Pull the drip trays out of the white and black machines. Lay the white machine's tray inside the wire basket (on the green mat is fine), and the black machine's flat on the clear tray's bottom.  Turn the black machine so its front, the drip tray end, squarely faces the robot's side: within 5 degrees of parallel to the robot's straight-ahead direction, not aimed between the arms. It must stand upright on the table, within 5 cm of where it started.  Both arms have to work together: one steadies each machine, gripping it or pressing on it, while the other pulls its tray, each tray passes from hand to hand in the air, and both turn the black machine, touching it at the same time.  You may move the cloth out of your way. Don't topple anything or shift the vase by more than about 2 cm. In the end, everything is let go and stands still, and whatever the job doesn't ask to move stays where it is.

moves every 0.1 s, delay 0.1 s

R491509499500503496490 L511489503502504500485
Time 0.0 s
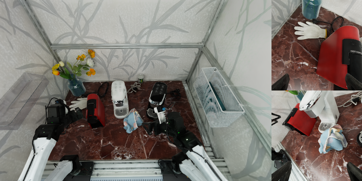C551 R518671329431549553572548550096 L402671343487570570591480537097

R483517498499506491490 L521479506503509501485
R477524498499509488495 L529468508505512501492
R480525505500515487490 L530462511506513502485
R483524510502520487490 L530463510506512502485
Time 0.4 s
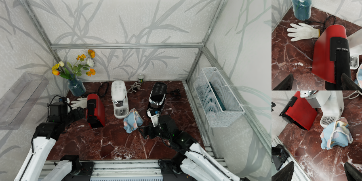C551 R510677325434557549575542551085 L409666345495568573594479526080

R484520512504521488494 L529467509505512502492
R483518513505522489490 L530472509505511503489
R482514514505522490490 L532474510506511503489
R480507513506520492495 L531477510506510503494
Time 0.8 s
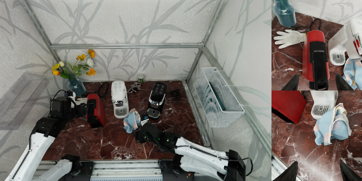C551 R504689323450569553585529543073 L419658348505565576597478512064

R476502513507519494490 L532481513507509503492
R474503511507519494490 L535483515508508503492
R475507509506518493494 L536483517509508502500
R479511507505517492491 L538482519510507501494
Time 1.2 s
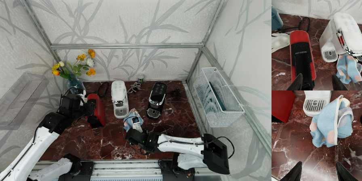C551 R495698324471575559594512531058 L434656350515565574598482496051

R484514506505516492491 L538482520511507500494
R485517505504514491495 L540483520511507499500
R492524507504511493495 L541483521511507499493
R498529509504509496495 L542482522511507499494
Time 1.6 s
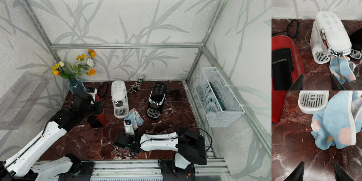C551 R487705324486577562598502520048 L447657354523563574597484484044

R502533511504507498500 L543481522511508499500
R505527519506506500500 L544481521511508499494
R508521527507505500500 L544482521512508499494
R509512534508505501500 L544482520512509499500
